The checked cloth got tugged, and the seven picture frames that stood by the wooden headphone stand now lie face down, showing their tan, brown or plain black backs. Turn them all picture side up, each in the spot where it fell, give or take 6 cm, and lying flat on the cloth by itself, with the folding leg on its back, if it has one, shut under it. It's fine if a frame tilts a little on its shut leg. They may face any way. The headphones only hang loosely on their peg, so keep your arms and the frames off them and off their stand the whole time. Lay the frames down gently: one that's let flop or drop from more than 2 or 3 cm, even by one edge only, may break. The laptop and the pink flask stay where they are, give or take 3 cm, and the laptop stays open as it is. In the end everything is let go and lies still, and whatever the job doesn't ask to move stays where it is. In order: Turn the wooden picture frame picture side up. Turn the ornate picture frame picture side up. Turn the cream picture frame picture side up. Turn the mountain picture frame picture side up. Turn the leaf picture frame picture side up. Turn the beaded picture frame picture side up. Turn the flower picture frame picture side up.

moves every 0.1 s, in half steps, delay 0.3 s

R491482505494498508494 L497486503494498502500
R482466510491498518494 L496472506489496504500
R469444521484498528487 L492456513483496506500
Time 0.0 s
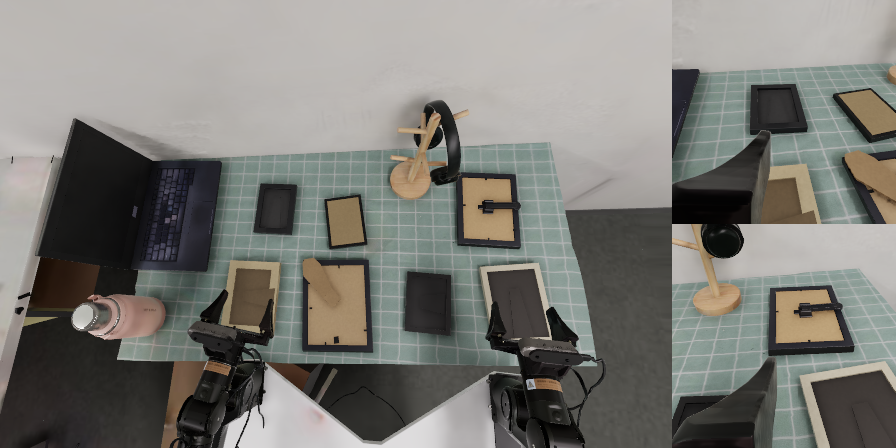C573 R578675255509539592599501490100 L436675263519534592598502479100

R459432530478496537489 L491446518478494505500
R451436542475496540484 L492456521475494506494
R446444547473496540489 L491470524473494507494
R463466533482498527495 L495486516480496504500
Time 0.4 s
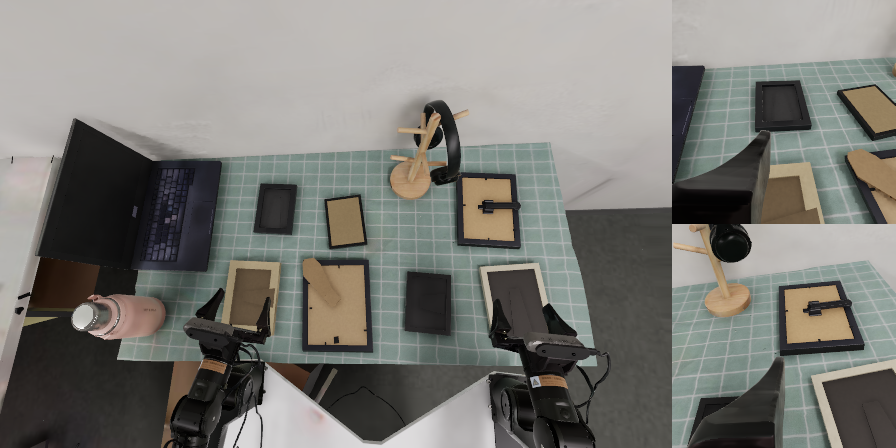C573 R575668258503547588599512491085 L435670265516541590598503481100

R457476535480498528489 L494504513480498502500
R449482542476498529489 L491518511478496503500
R461486534482498521494 L492514509482498504500
R455492536482498521489 L491526503480498502495
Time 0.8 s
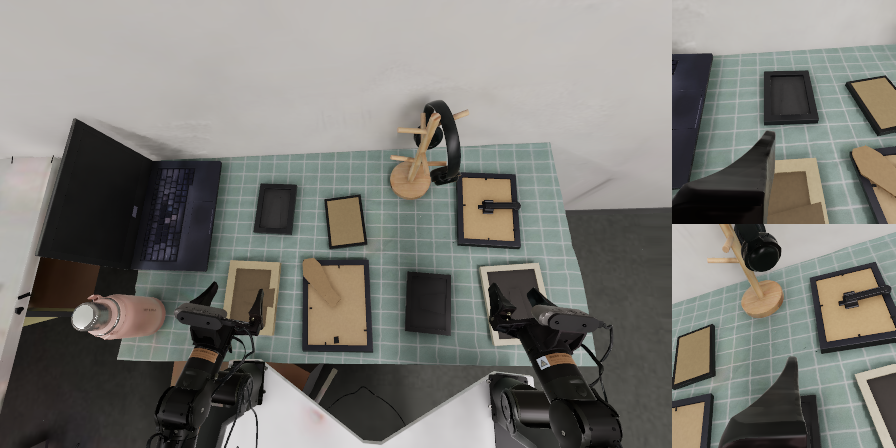C573 R567660264491556582595530490070 L433667267512552584598504483094

R443498538476496523490 L489540499478498503495
R447500532480496521494 L491536499482498502500
R440504530480498523489 L491548492479498501500
R432512531477496525489 L491564486475498502500
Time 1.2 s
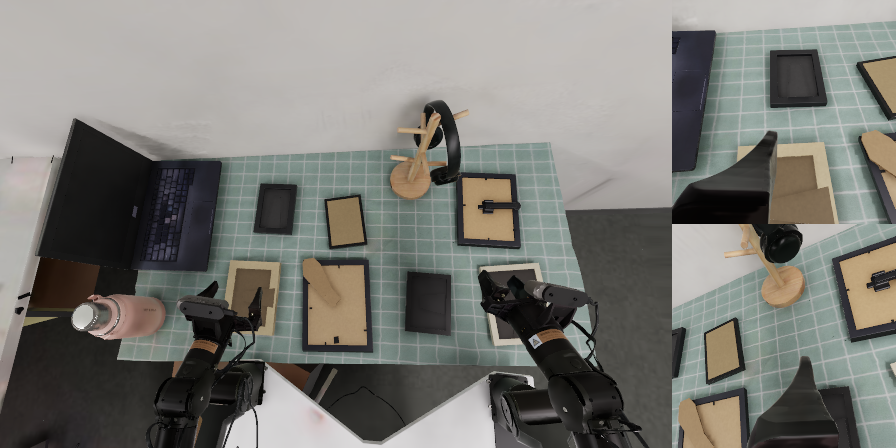C573 R561659269483563576591539488057 L432670268509561579599505485091

R437510527478498522494 L492562484477498501500
R433512526478498522489 L491562480477498499495
R425518523475500521489 L491560480477496499495
R427518520477500520494 L491556480477498499500
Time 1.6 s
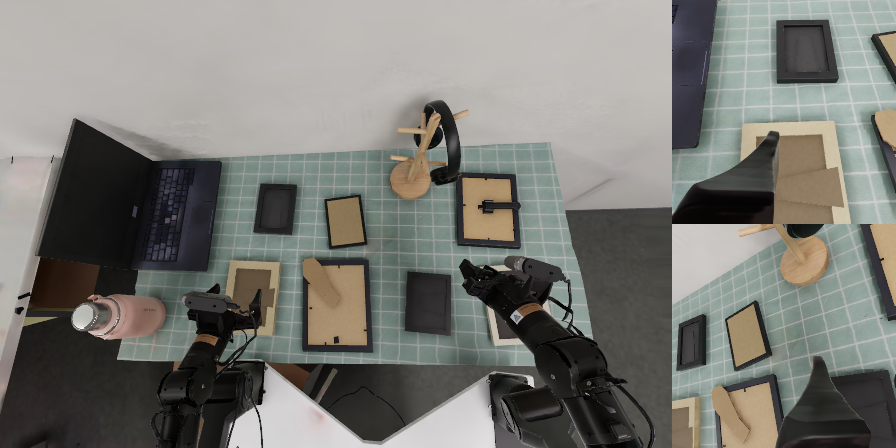C573 R551660275473570566586548483044 L430678267506569572599506486090

R423522517475502521489 L494550481476498497500
R419522516475502519489 L492544484478498497500
R419522516475502519494 L495540485478498497500
R419522516475504519489 L494534489477498495500
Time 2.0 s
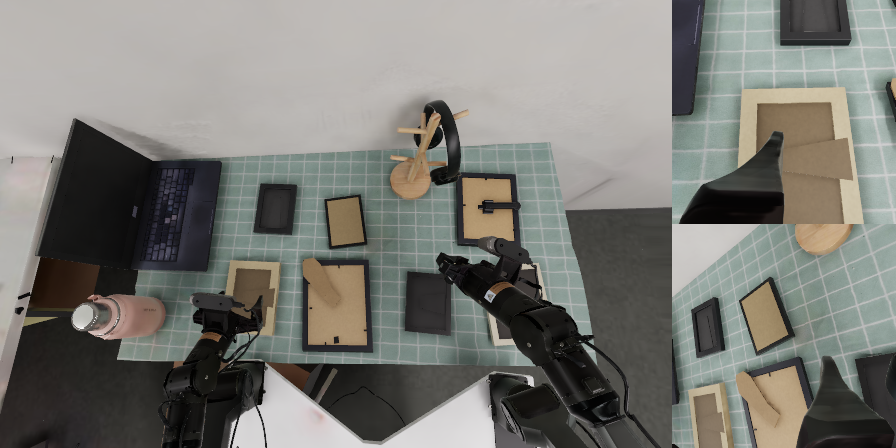C573 R538665278465576554580555476029 L428688263504578563599505487086

R418526512474504517490 L494526496477498495500
R417526511474504517494 L492520501477500495500
R415526509473506515492 L491506511479500494493
R414528507471506516493 L488498521481502494493
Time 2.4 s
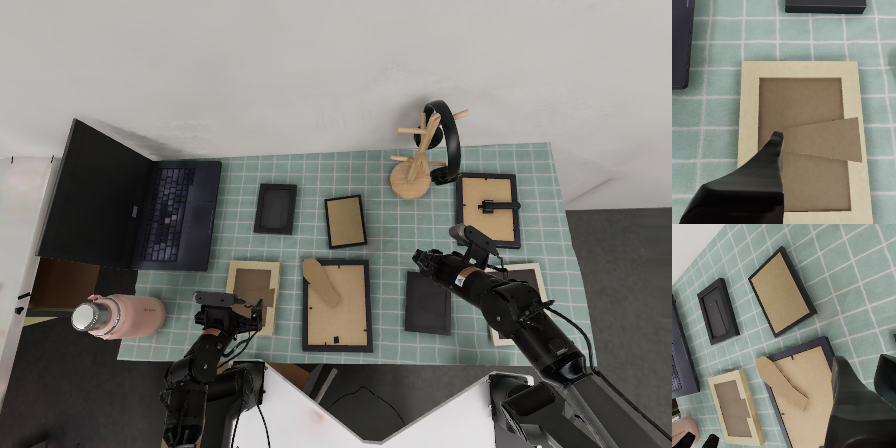C573 R525669281458580543574558466014 L426694261504585553599502488086

R413528505471506514500 L488494527482500491500
R414530501471506514495 L485494532482500491500
R413532499470508512495 L485494537484502489500
R413532499468508513500 L483494539484502489500
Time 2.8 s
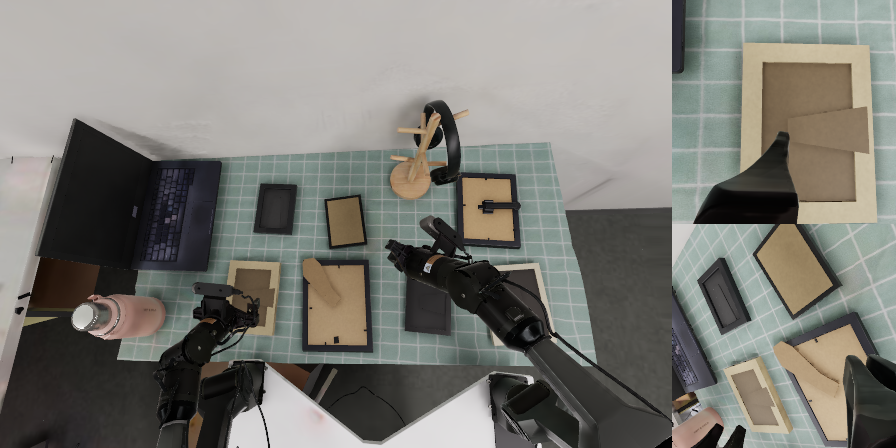C573 R512674282453582533568557455005 L424695263506590543599499488079

R440522497477506508500 L492496526489502491500
R441522494479506507500 L490498527489502491500
R433526495477506508500 L485502530486502490500
R418532495472508509500 L480500540485502488500
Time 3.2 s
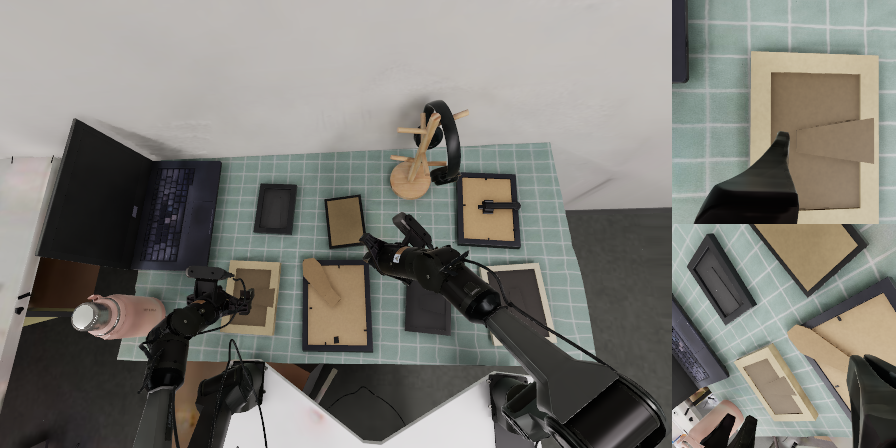C573 R499680283449583522563553443000 L421694269510593535599493488079

R441522494477506508500 L487500530491502490500
R442524490477506508500 L486504528491502490500
R435528488475506508500 L483510527490502489500
R422536488472510509500 L481514532487502485500
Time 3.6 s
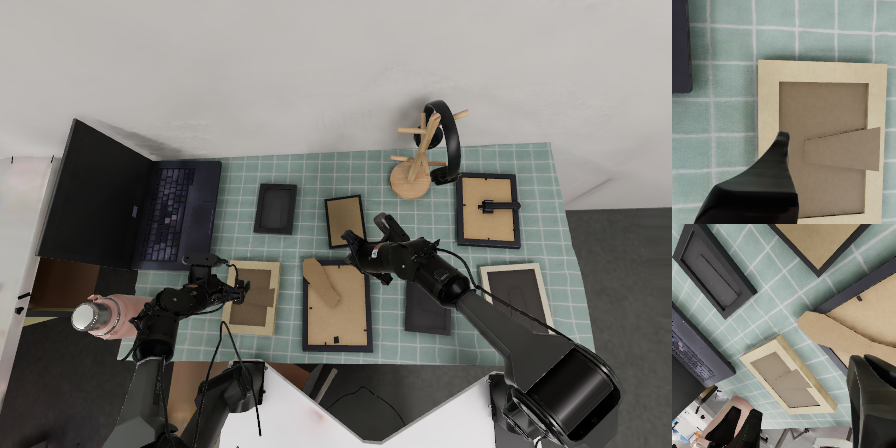C573 R490684283447584515559549436000 L418695273514595529599489488079

R442526485479506507500 L487508523490502489500
R442526483478508505500 L489512516490502489500
R435528481475508506500 L487518513489502487500
R424536481471510508500 L484524514489502485500
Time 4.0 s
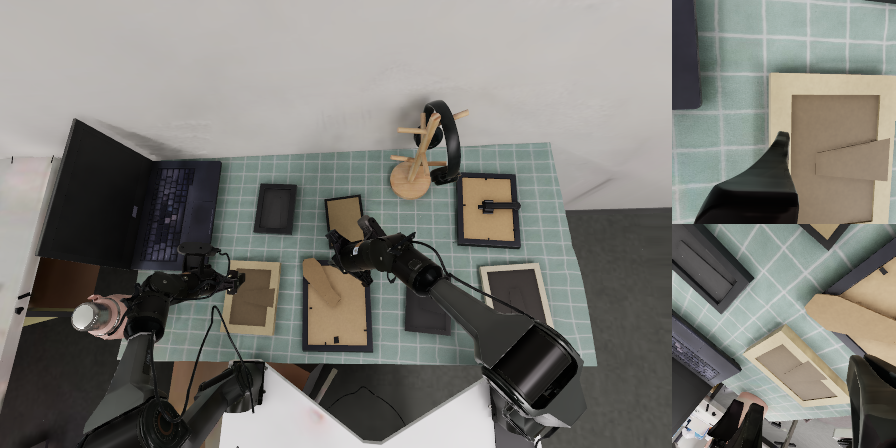C573 R480689282445583508554543428000 L415696277518595524598485488079

R445526480477506506500 L489516512492500488500
R446528476477506506500 L493518504492500488500
R439530474475508506500 L495522497491500486500
R427538471470512506500 L492528494491502484500
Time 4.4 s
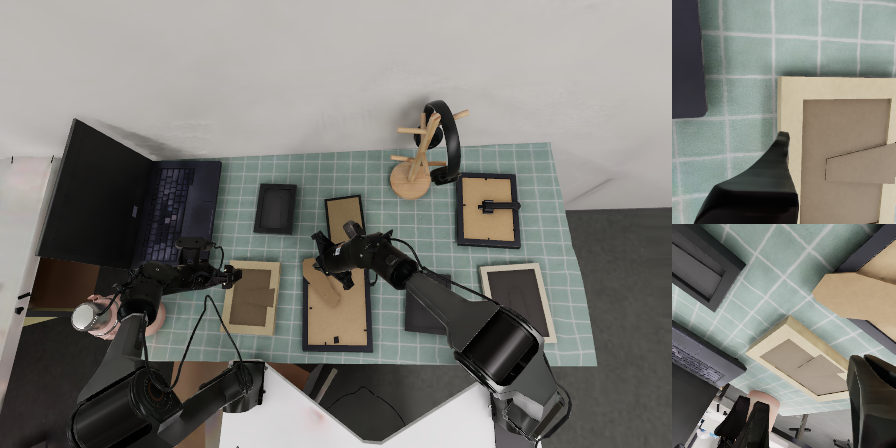C573 R468696280442581500548534419000 L411700279524595518597478489079

R448528475478508503500 L496520495494502487500
R450530470478508503500 L499520490494500487500
R448530469476508504500 L502520487493500485500
R446532470476508504500 L503522482493500485500
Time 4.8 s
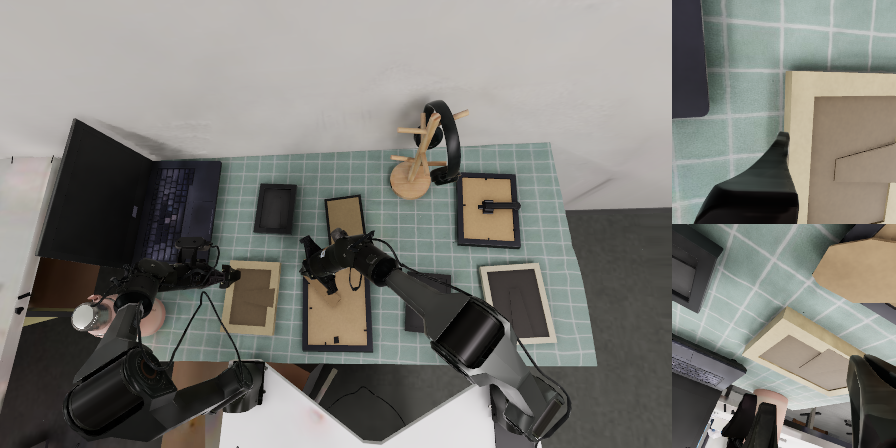C573 R459702277440580493543525413000 L410703278529595514596473490079

R451528468478508503500 L505520484493500485500
R468516475484504503500 L506514487494500489500
R474510479486504502500 L510514486494500489500
R477508480488504502500 L512512485496500489500
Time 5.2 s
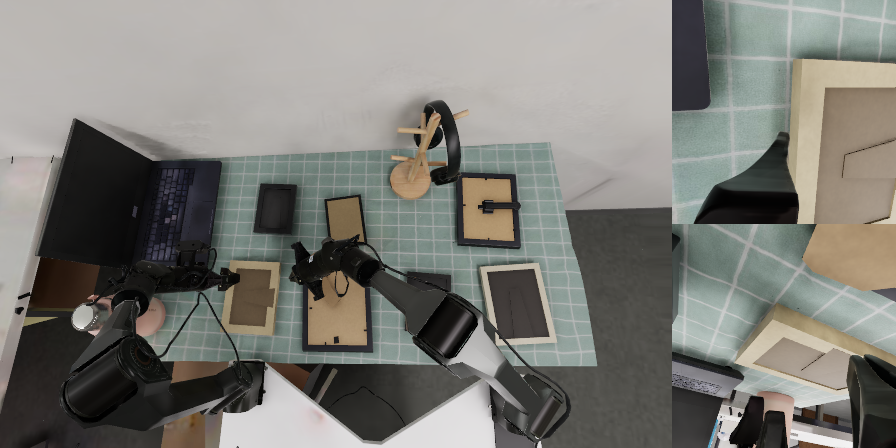C573 R452707274439578488538517409000 L408706276533594512594468491079

R477510480488504502500 L514512485496500489500
R479510480488502502500 L514510485494500489500
R482508483491502503500 L514510485494500489500
R482506483491502503500 L512510485495500491500
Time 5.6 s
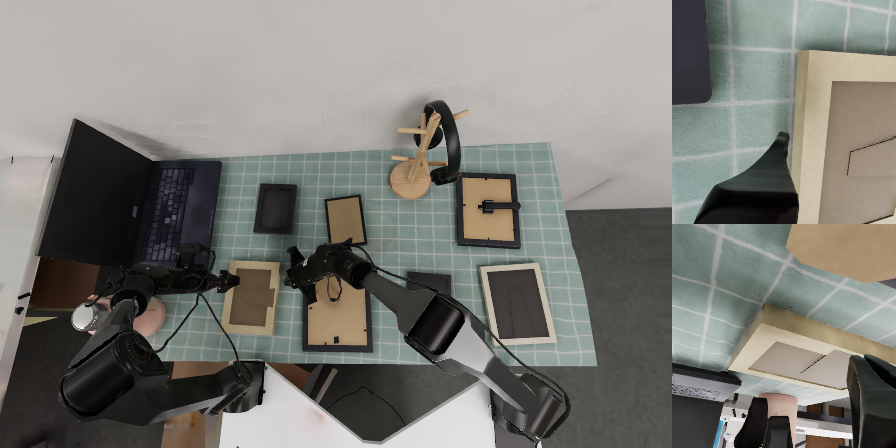C573 R449710272438577486536512407000 L408708275535593511594466491079

R482506483490500501500 L512510485495500491500
R482506483492500501500 L515510487497500491500
R487502485492500501500 L513508489497500491500
R494500487 L512506492497500492500
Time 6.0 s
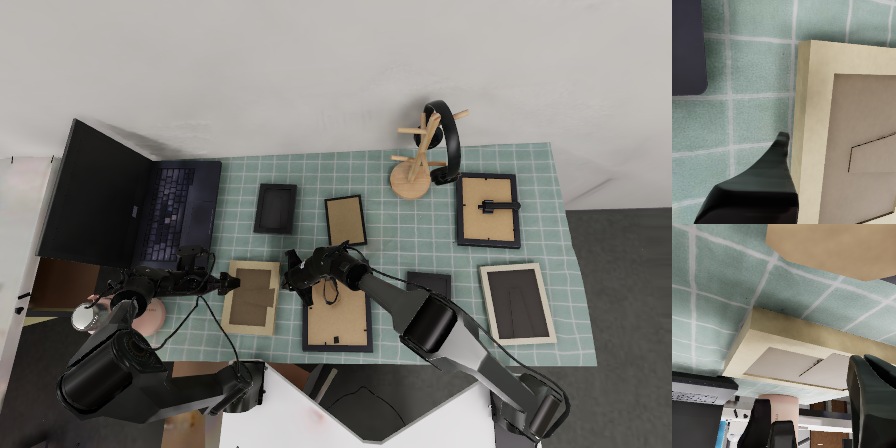C573 R446712270437576484534509406000 L409709274536593510593464492079

R495498491 L511504494497500492500
R497496491 L511504494497498492500
R497496491 L511502494497498492500
R497496492 L511502494496500493500
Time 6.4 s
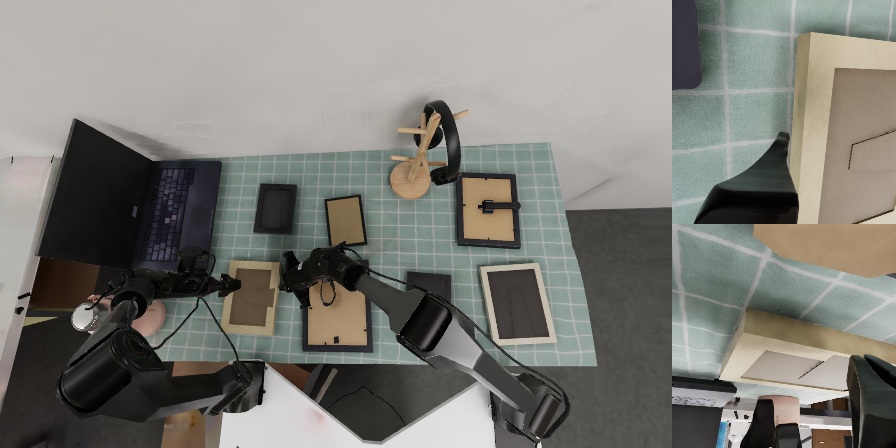C573 R445713270437576483533507406000 L409710273537592509593463492079

R497496492 L509502495
R496496495 L508502497
R497498497 L502500499
hold
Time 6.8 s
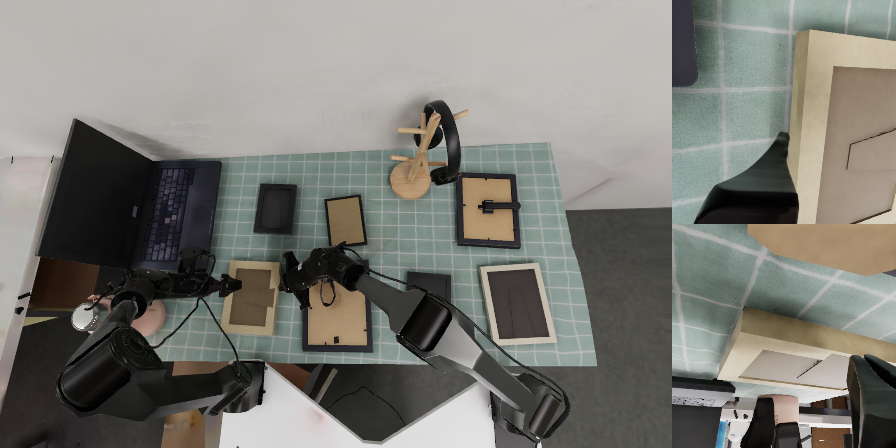C573 R445713269437575482534506406000 L410710272540591508592461493079

hold
hold
hold
R497516505496500499500 L497514503500498494490
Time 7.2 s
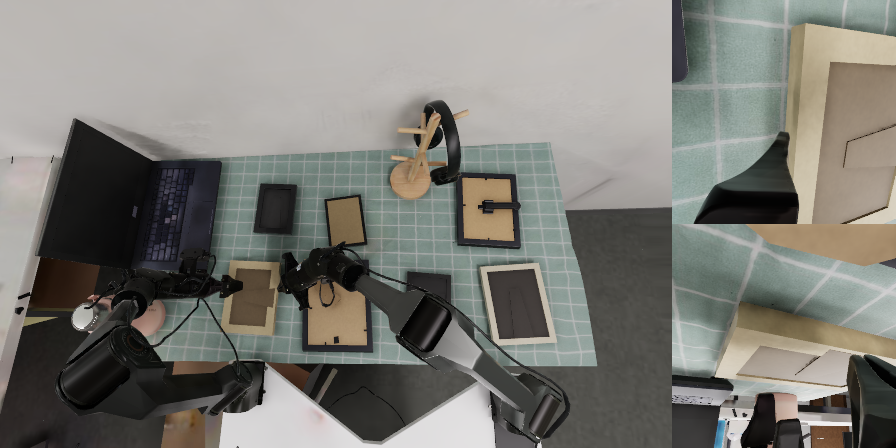C573 R444712268437575481534505406000 L410710272540591508591460493079

R494532508489500499500 L495528504500498487490
R494540508489500499500 L499534504501500489495
R496540506494502500500 L502534506
R497528509 L504526505
R496518512 L504522505
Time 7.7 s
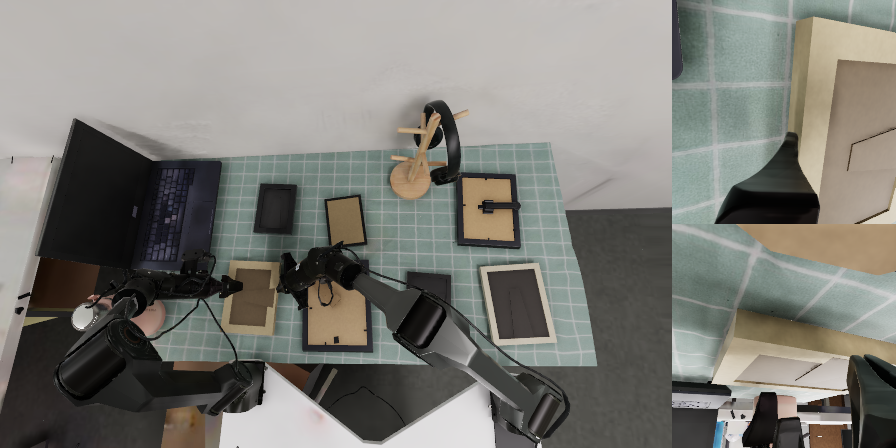C573 R443716268437574478535502406000 L411714272546589507589454495070

R492510513 L513516500
R492508513 L520510496499502498500
R495508510 L517506494
R499508509 L516504492
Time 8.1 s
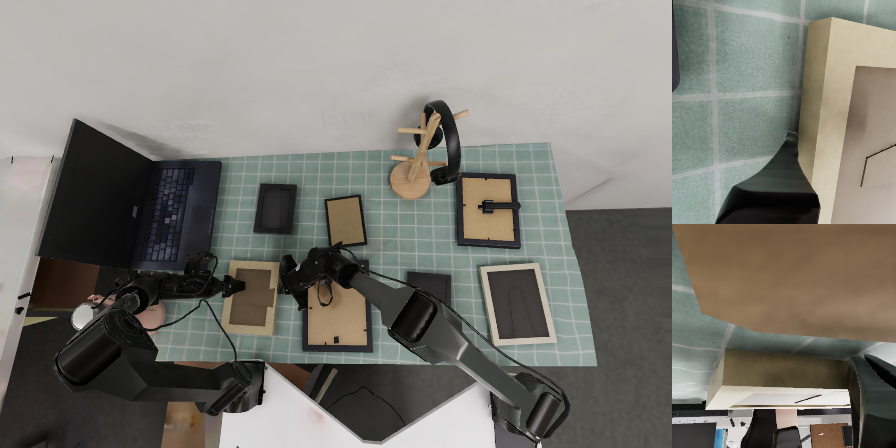C573 R442720268437574477534499406000 L412717272546588508589454494070

R499508509 L524502490498504494500
R499506509 L524502490498504494500
R499508509 L526496489498504494500
R500506506 L530490488498504494500
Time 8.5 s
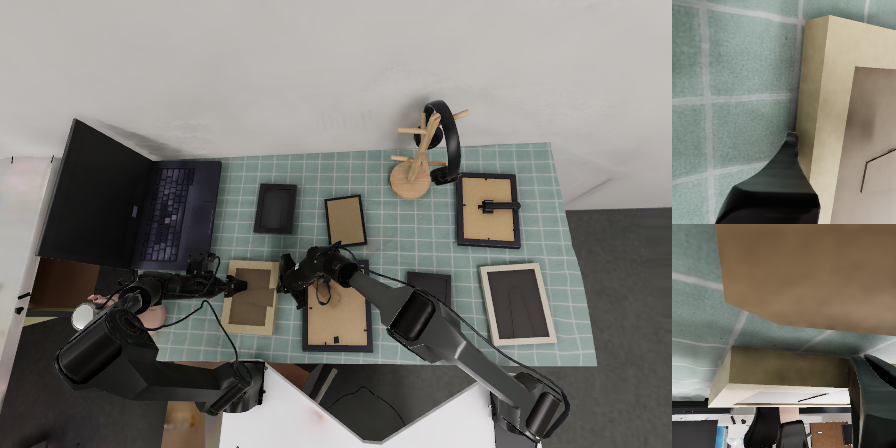C573 R441720268436573477534500406000 L412717273546588509589454495070

R500506506 L532486487499504496500
R500506506 L530488490498504494500
R500506506 L530490488496504493500
R500506506 L530490488496504493500
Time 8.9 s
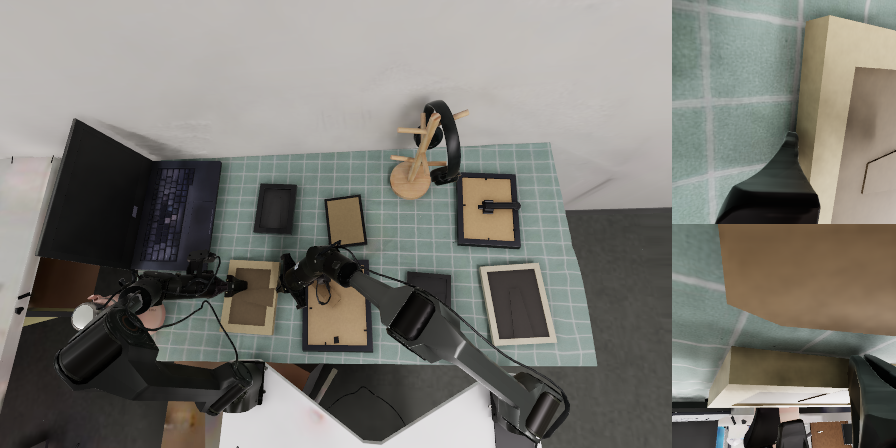C573 R441720268436573476534499406000 L412717273545589509589455494070

R500506506 L530490488496504493500
R499506504 L529490486495504491500
R499506504 L529492486495504491500
R499506504 L529492486495504491500
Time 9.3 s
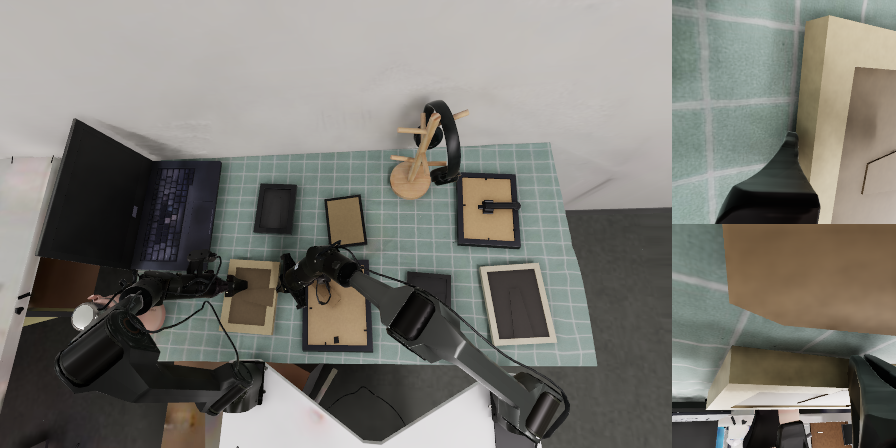C573 R441720268436574477534500406000 L412717273544589510590457493070

R499506504 L527494485495504491500
R499506504 L525496486495502491500
R499506504 L525498486495502491500
R499506504 L525498486495502491500
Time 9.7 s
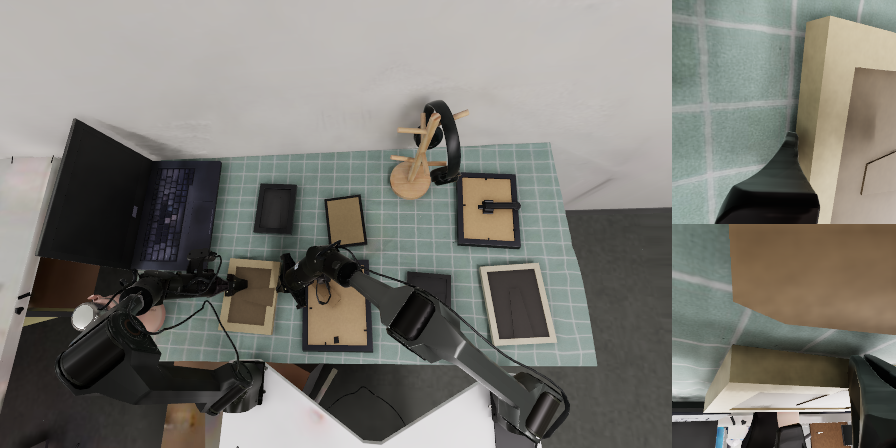C573 R441720269437574477534500406000 L412716274543590510590458493070

R499506504 L525498486495502491500
R499506504 L525498486495504491500
R499504504 L525498486494504489500
R499506504 L525498486494502489500
R499506504 L525498486495502491500
R499504504 L525498486495504491500
R498506507 L525494486495502491500
R497506509 L527492485496502493500
R499506509 L527486485496502495500
R499506509 L529480484497502499500
R499506509 L532470483497502503500
R501506508 L538462481498502507500
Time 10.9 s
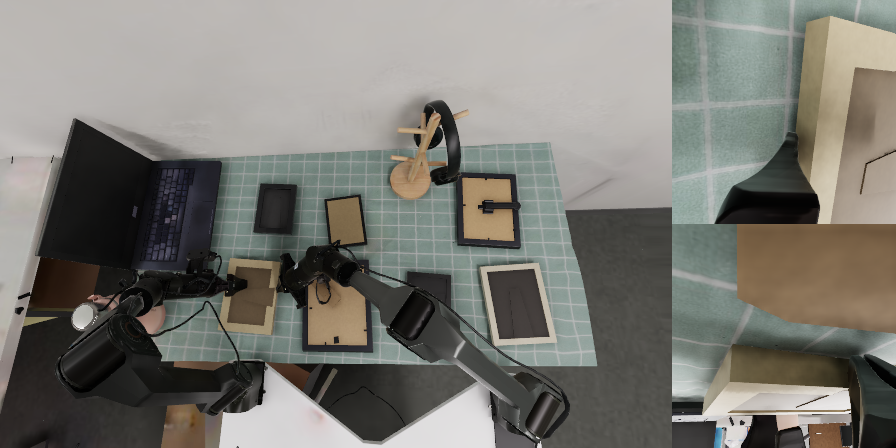C573 R441720269437574476535500406000 L412715274542590511591459493070

R503506509 L546452479498502513493
R507506508 L551446477499500517493
R511506507 L560446472497500518492
R513506506 L569450467496498518495
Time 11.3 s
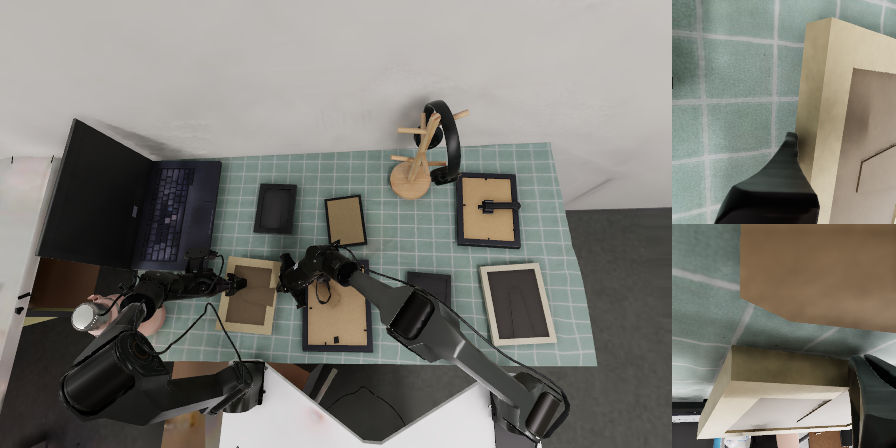C573 R441720269437574476535500406000 L413709274532594515595469492068

R514506504 L575458465496496518494
R514506504 L577466464494496521495
R513506502 L575476465495494523494
R513506500 L573484465496492525495
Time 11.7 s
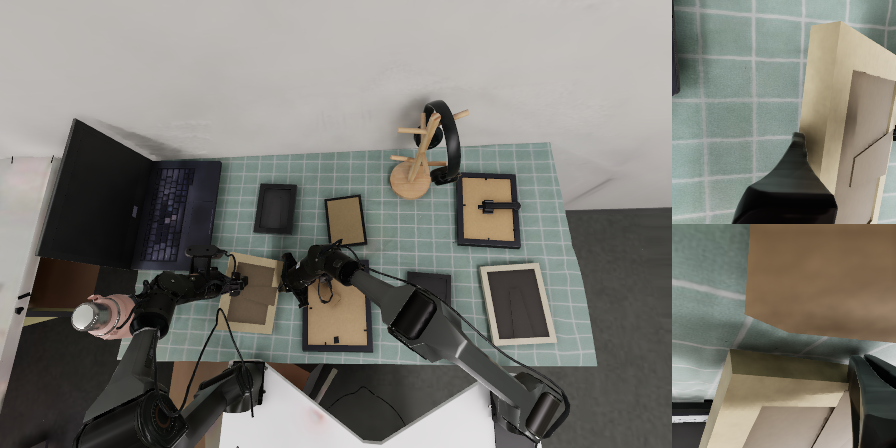C573 R443720269437574476535500407000 L420697274515596522599486490061

R513506500 L569492467498490526494
R513506500 L566496470500488525495
R511506501 L560500476502488527495
R510506499 L553504482502488527500
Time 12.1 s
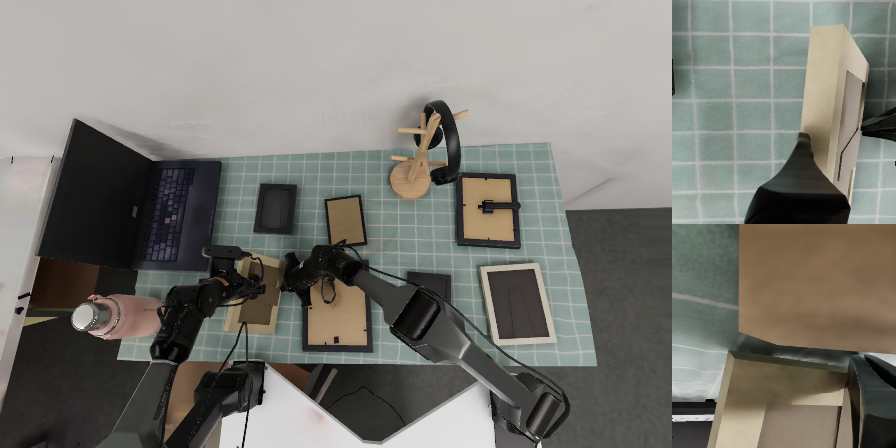C573 R444720269437574477535501406000 L430690273502596526599501488055

R516494497 L541512489508490525500
R522480495 L531514498514494523500
R527468493 L526516502519496519500
R527458493 L525516504521498518500
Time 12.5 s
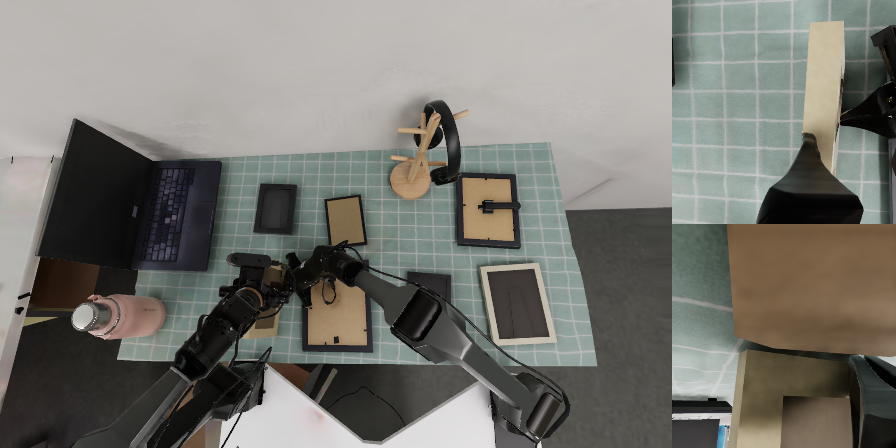C573 R444720269436574478533501406000 L441688269484594530597520490050

R527456506498498501500 L525516506520502516500
R527462517500500500500 L525516506517502513500
R527472518 L525514506513504508500
R526480515497500499500 L525514506509504503500
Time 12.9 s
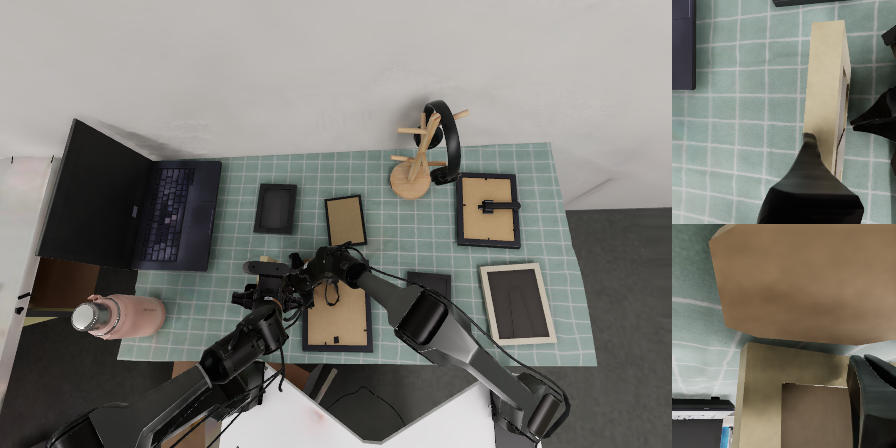C573 R447717269436574480532502405000 L443688268470587539593535492050

R524482509497502499500 L527516506506504500500
R521482506 L527516506506504498500
R520482508 L527518506506504498500
R518482511498502501500 L527516506506504498500
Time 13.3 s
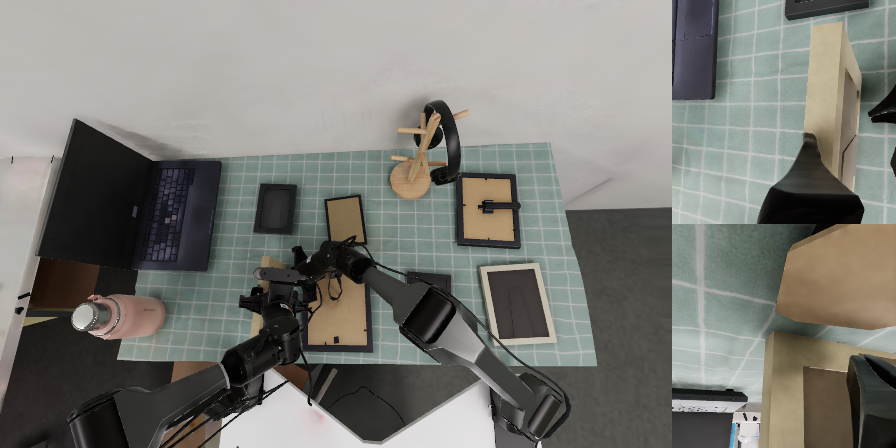C573 R449715274436575483530503405000 L444689268462581545589545493050

R518480511 L527516506503504497500
R516482503 L525516506503504495500
R513482500 L523516507499502492500
R511484496 L521516508499502490500
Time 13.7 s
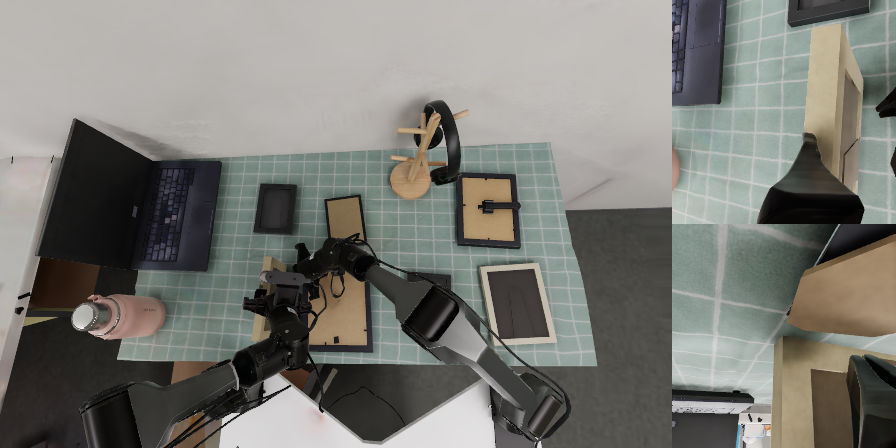C573 R451715275436575484529503404000 L445689268460578548587549494050

R509484497 L521516508499502490500
R509484497 L521516508499502490500
R509484495 L521514506499502490500
R507486496 L521514506499502490500
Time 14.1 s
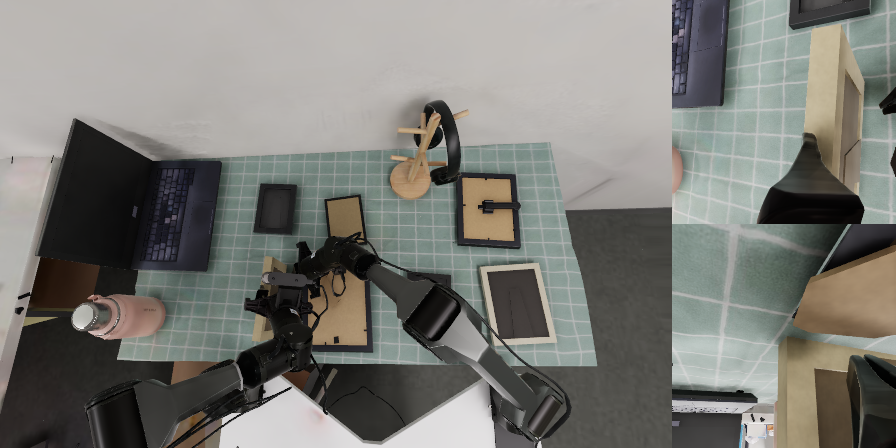C573 R451715276436575484528503404000 L445689267458577549586550494050

R504490494 L521514506497504491500
R503496495 L521512506497504491500
R501500496 L523512505497504491500
L523512505497504491500
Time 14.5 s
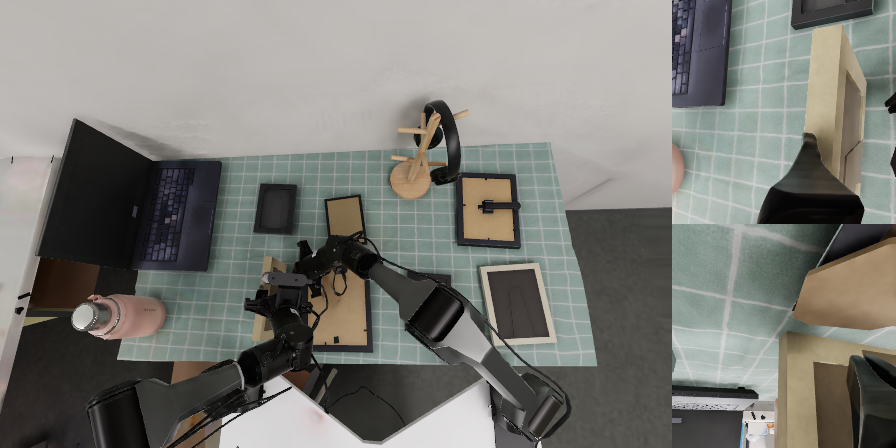C573 R452713276436575484528503404000 L445689268458576549586551495050

L523512505497504491500
L523512505497504491500
L523512505497504491500
R516496524502506499500 L511490503498502494500
R533490550504512499500 L500468500500500500500
R545486567506516500500 L503466501500500500510
R548484575508518499500 L503466503501500497510
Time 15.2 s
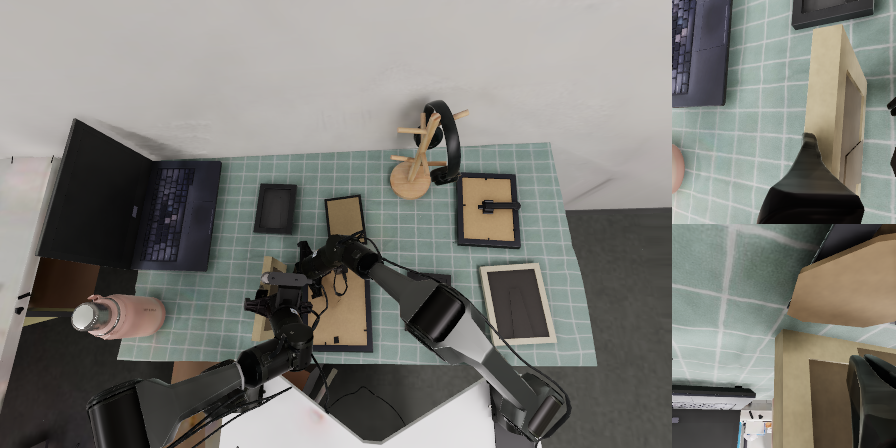C573 R453713276436575483528502404000 L445689268458576549586551495050

R547486571510518499500 L494478519506504494527
R545488565510516499500 L480488530510506491523
R545490559509516497500 L480514528508506487526
R544490555508514497500 L490538522506508485516
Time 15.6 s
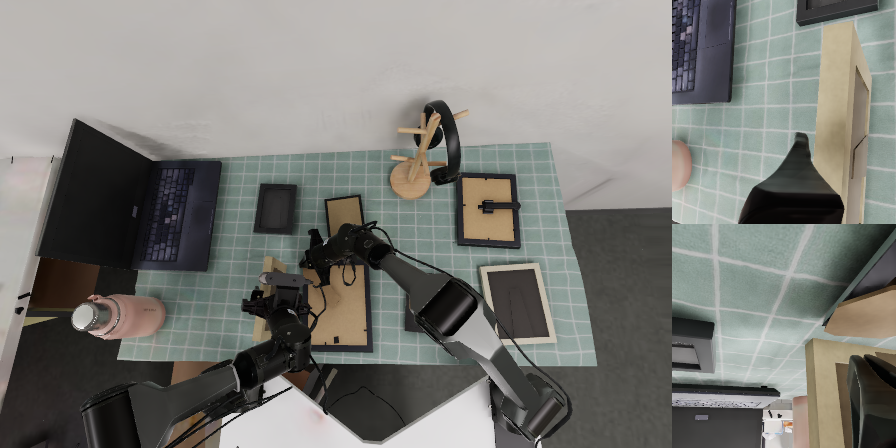C573 R459710285435575489521504402000 L444687267457577548586552494064

R530494539506510498500 L506530517504508486508
R520496529506508498500 L526526515505506484481
R516498522506506498500 L536524513503504484481
R515498520506504498500 L539524510503502482490
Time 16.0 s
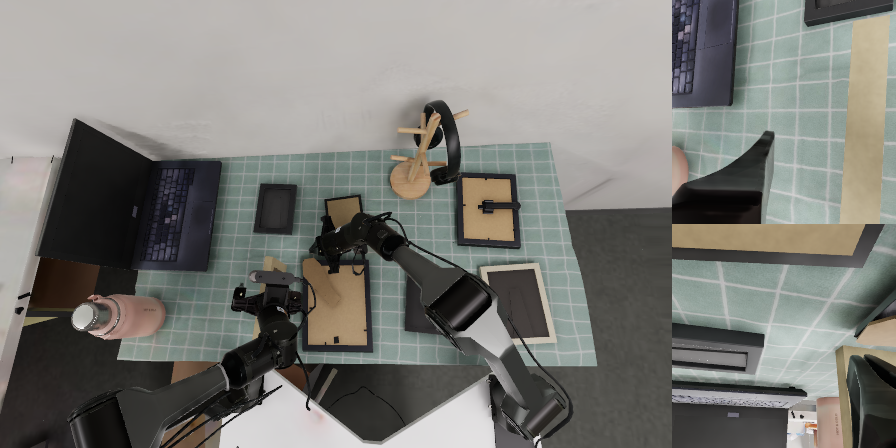C573 R466708294435576497513507401000 L439691269460577549587549495096

R515498520506504498500 L537522509503504484500
R513498519506504498500 L535518510502504487500
R512498517504504499500 L531514511503506489500
R509498514 L527508510503506491500
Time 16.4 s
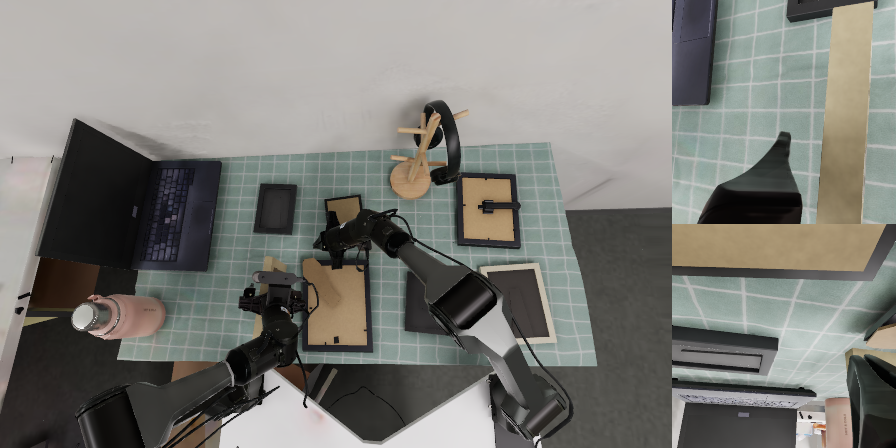C573 R469708296435576499510508401000 L442696269465580549591542495077

R506500513 L528504510502506487478
R505500509 L530500507501504483478
R503500508 L536500507501504478489
R503500508 L532498506502504480500
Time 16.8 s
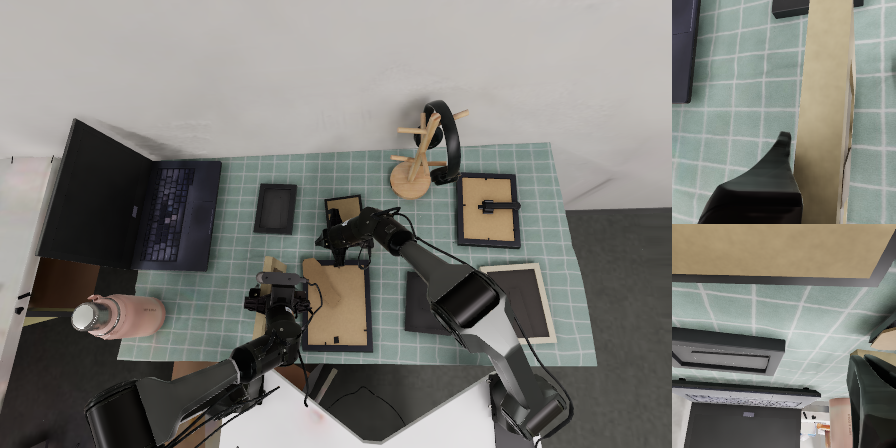C573 R470708298435576500509508401000 L444698269468581549592539495067

R503500508 L523496507501502485460
R503500508 L517494507503502489460
R502500506 L513492508504500492469
R501498504 L511492509504500492488
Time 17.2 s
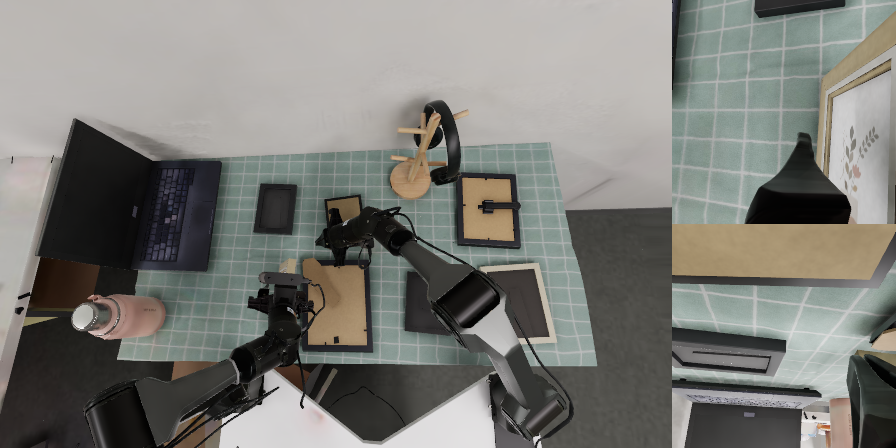C573 R470708298435576500509508401000 L447699269474583549594533493041

L511492509504500492491
L511492507502500493491
L511492507503502495491
L508494506
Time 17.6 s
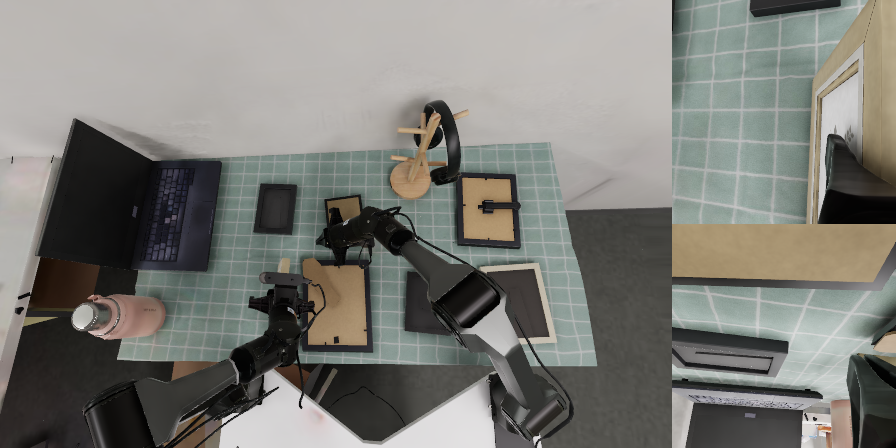C573 R470708298435576501509509401000 L448699269475583549594532493019

L506494504
L504496505
L504496505
L503496503
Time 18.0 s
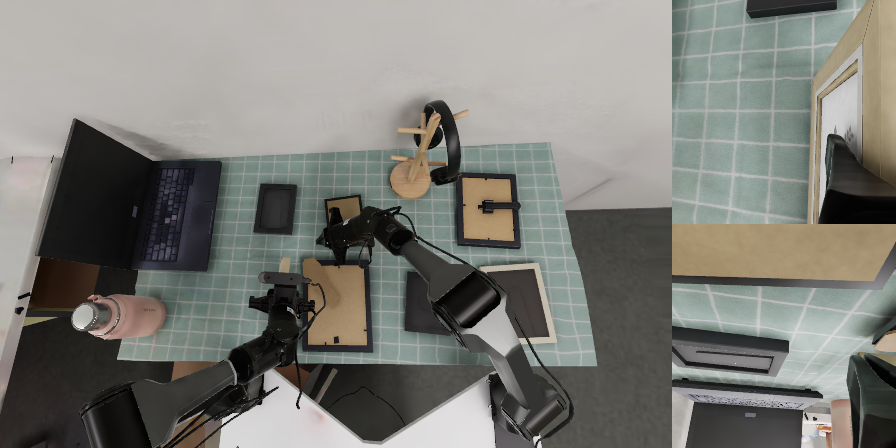C573 R470708298435576501509509401000 L448699269477584550595530493019

L503498503
L501498502
hold
hold
hold
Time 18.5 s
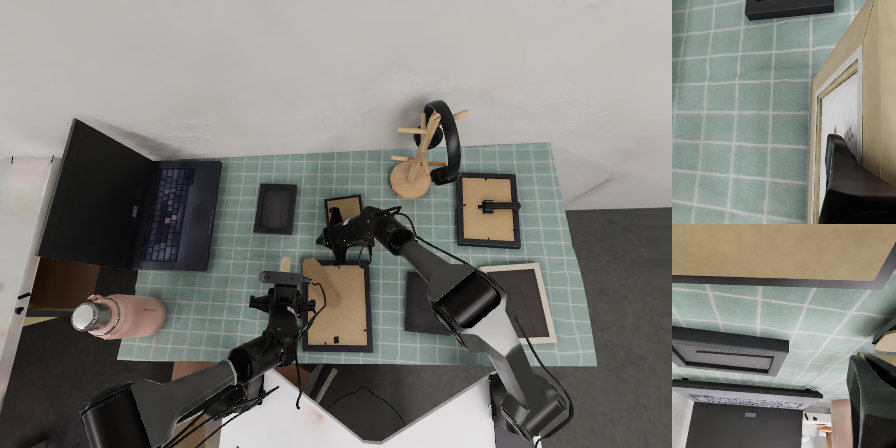C573 R470708298435576501509509401000 L449699270477584550595530493019

R509498510502502499500 L482480502501500510490
R519496519504506499500 L465460503502500518490
R520496521504506499500 L440464503502502533490
R516496518 L422482500502500544490
R509498510 L413504499502500550490
R503500503 L407518499501502554490
L405534500501502554490
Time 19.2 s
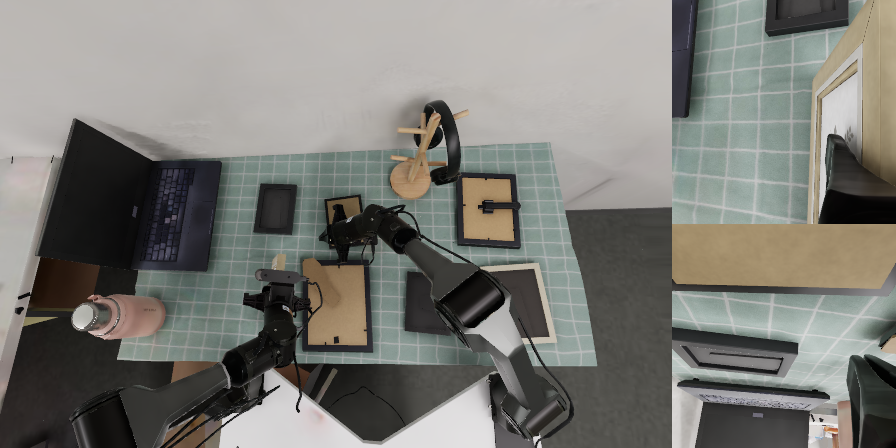C573 R473707301435576504506511401000 L443693271468579553591541493019

L407542499503500554490
L430532498504500539490
L442534498504500530490
L447542499503500528490
